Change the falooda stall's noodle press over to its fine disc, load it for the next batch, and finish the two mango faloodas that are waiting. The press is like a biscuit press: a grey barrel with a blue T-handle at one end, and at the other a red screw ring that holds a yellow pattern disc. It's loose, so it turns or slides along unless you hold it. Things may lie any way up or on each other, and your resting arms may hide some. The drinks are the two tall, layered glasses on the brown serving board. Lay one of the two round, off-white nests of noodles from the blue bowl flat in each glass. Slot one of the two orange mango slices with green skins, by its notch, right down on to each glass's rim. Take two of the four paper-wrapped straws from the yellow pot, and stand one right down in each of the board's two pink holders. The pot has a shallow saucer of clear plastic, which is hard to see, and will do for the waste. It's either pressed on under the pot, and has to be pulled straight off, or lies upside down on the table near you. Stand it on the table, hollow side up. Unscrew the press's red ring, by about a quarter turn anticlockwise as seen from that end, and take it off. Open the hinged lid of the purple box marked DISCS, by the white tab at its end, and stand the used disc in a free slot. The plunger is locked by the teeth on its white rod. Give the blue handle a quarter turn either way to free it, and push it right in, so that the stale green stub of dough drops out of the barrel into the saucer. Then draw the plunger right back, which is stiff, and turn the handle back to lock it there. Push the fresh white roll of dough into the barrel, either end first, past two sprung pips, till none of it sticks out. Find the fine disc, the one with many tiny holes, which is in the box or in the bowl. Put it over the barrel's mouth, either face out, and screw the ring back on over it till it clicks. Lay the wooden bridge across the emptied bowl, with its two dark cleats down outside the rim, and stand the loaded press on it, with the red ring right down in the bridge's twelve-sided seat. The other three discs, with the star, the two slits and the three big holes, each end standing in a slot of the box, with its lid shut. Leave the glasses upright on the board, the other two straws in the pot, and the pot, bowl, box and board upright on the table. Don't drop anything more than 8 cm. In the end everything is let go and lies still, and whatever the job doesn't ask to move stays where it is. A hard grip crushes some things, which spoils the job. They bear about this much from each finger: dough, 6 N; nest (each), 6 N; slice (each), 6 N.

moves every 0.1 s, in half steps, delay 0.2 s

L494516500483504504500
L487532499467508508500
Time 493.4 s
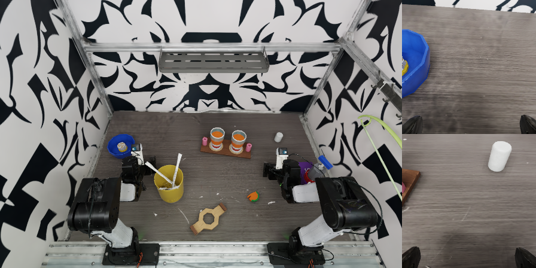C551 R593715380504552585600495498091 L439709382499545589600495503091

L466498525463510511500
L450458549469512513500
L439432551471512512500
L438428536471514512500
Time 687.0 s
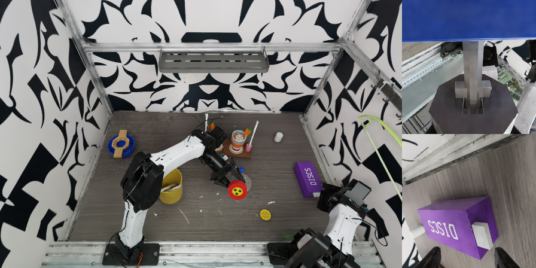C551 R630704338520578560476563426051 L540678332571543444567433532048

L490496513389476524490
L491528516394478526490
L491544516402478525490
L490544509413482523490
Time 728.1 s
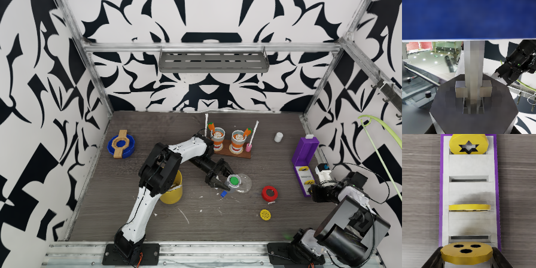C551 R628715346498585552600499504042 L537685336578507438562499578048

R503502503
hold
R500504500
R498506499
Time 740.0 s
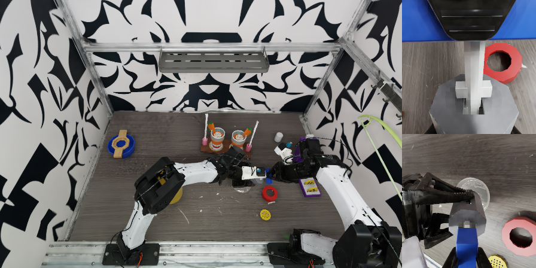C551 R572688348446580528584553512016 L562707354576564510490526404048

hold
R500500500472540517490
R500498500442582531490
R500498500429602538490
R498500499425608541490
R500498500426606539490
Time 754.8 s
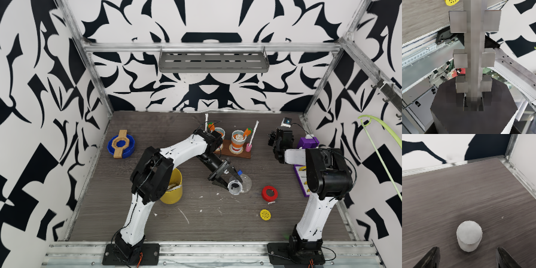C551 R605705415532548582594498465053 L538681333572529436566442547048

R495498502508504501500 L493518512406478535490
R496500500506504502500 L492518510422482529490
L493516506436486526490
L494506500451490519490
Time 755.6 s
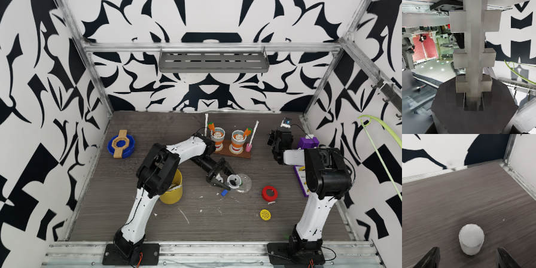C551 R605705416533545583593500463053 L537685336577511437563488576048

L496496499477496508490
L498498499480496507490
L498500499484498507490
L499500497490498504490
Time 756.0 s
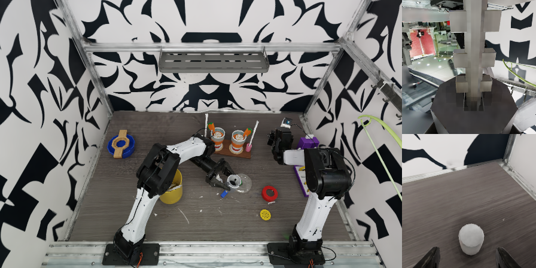C551 R605705416533545583593500462053 L537685336578508438563493578048

L499498497494500504490
L500496500
hold
hold
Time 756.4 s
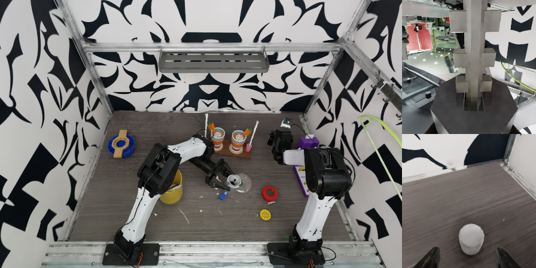C551 R605705416533545583593500462053 L536685336578507438562499578048

hold
hold
hold
hold
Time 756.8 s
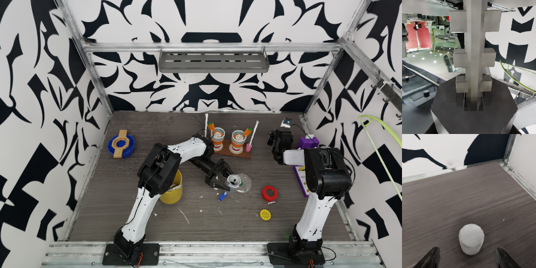C551 R605705416533545583593500462053 L536685336578507438562501578048

hold
hold
hold
hold
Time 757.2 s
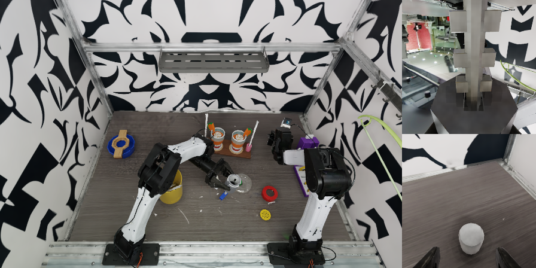C551 R605705416533545583593500462053 L537684336578507438562500578048

R511516515503500499500
R522532531504498500500
R525542540
R524528548509498499500
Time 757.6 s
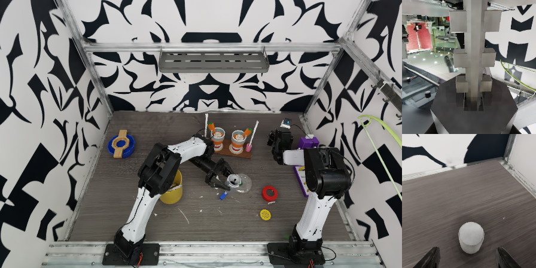C551 R605707416533547582593500463053 L537684336578507438562499578048

R523502550513500499500
R521492549515500500500
R517482537513500501500
R515478528513500501500
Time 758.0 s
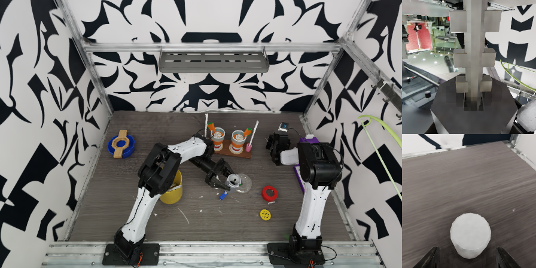C551 R607718419533550580593498463053 L537684336578507438562499578048

R511474520511500500500
R510472519511500500500
R510474519511500500500
R510474519511500500500
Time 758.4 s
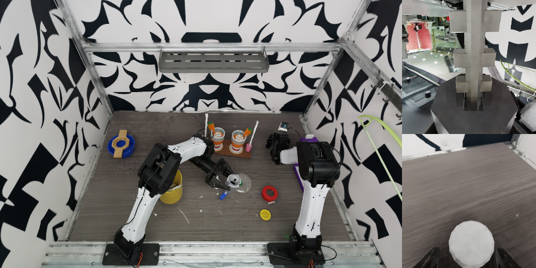C551 R608719421533549581593499463053 L537684336578507438562499578048

R509478516509500499500
R507486509
R503496503
hold
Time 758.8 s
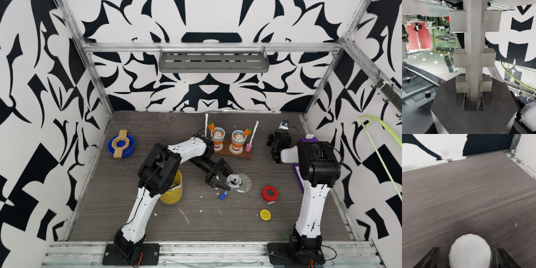C551 R609716423533546583593500463053 L537684336578507438562499578048

hold
hold
R500502500500500500479
R500502500500500500479
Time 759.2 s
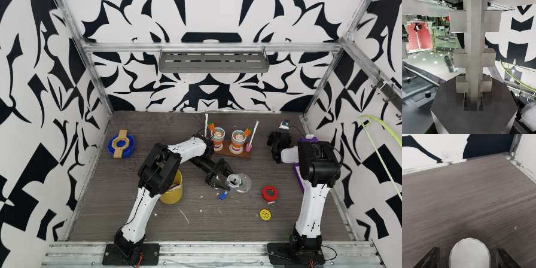C551 R609716424533545583593500463053 L537684336578507438562499578048

R500500500500500500489
hold
hold
hold
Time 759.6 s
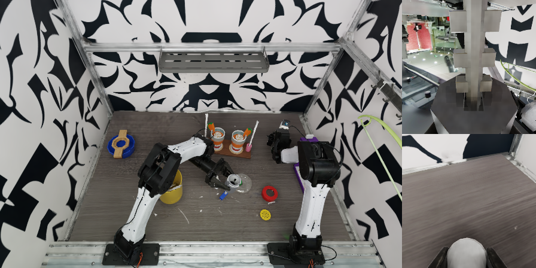C551 R609716424533545583593500463034 L537684336578507438562499578048

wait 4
R500496496496500500500
R499492491491500501500
R497470492491498501500
R492448493491496501500
R460412477495484502500
R427374466501474503500
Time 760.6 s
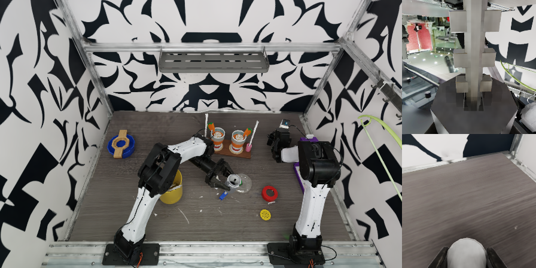C551 R609716423532547582593499464034 L537685336578507438562499578048

R404354450507466503500
R391364433505460504500
R390394415501458503500
R398414405497458503500
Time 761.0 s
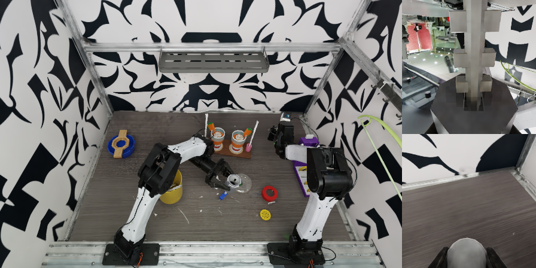C551 R601697419523545586596502474034 L537685336578507438562499578048

R403422394496458500500
R403422388497456501500
R408430375497456501500
R412440365497456501500
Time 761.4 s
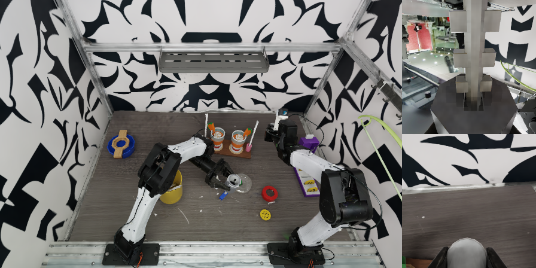C551 R586679406504542591600504494034 L537685336578507438562499578048

R418456355497454501500
R422468350497454501500
R429482344498452499500
R435490340498452499500
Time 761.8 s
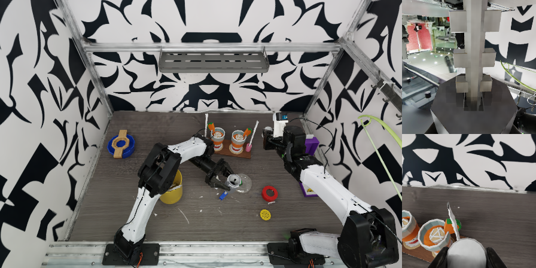C551 R573666387484538591599505516034 L537685336578507438562499578048

R441504336498450499500
R447514332498448499500
R452526334501446498500
R458534336503446499500
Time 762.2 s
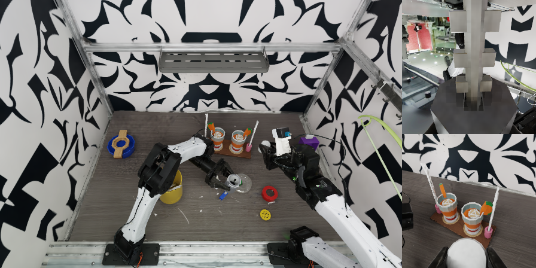C551 R564659363462533586592505539034 L537685336578507438562499578048

R457530355510446502500
R454522374516446504500
R443530417508450501500
R434542450499452497500
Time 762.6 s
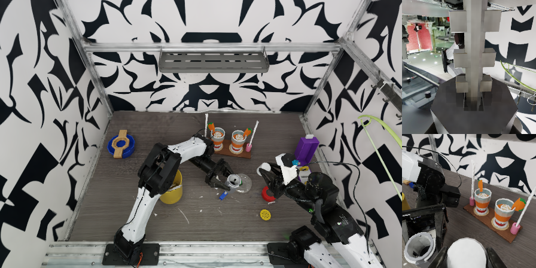C551 R558658338440523576579502562034 L537685336578507438562499578048

R441544474493462495500
R452536485495472496500
R470514488500482500500
R480500490506488502500
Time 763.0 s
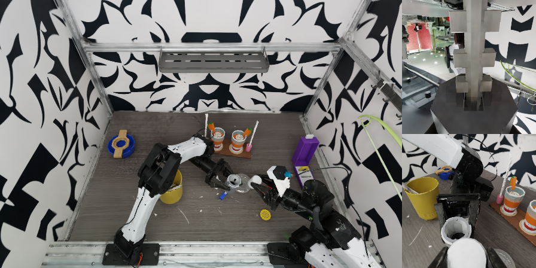C551 R550665331425526561564502577034 L537685336578507438562499578048

R490496492506492502500
R492498493506494502500
R494500493504494501500
R494500493
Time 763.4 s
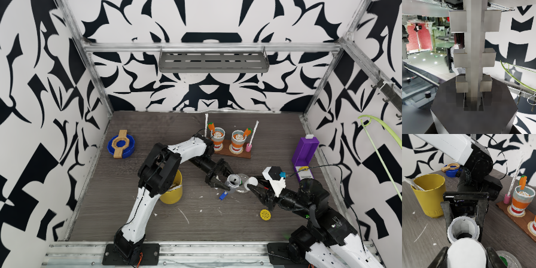C551 R547666330423527558560501580034 L537685336578507438562499578048

R496500494
R498500495
R500498496
hold
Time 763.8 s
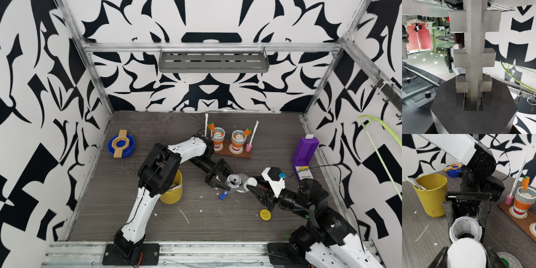C551 R547666330422526556559501581034 L537685336578507438562499578048

hold
hold
hold
R490492513503504503500
